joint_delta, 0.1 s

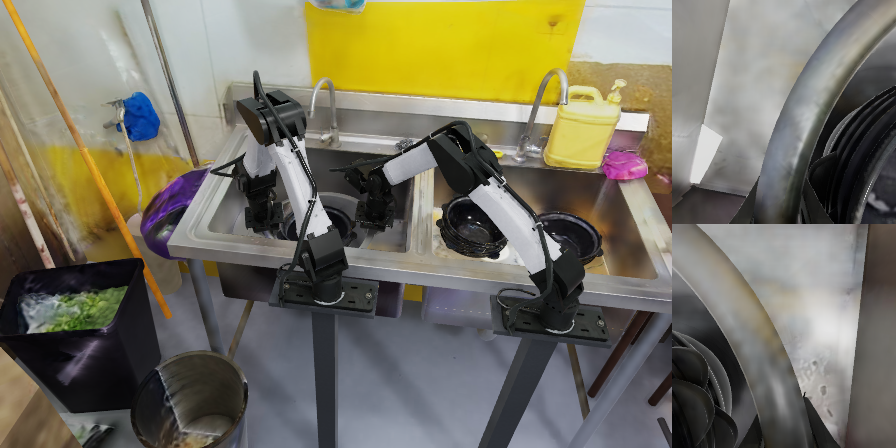R joints 52 151 106 -31 11 50, 350 167 146, 29 9 -95, 2 -100 -9, 21. L joints 41 126 56 -7 12 22, 300 445 145, 29 -1 -96, 28 -96 10, 22. Camera -698 103 1085, 74 12 -66, 15 -99 0

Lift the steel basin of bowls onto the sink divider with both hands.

R496446511477528493479 L492422508468517503478
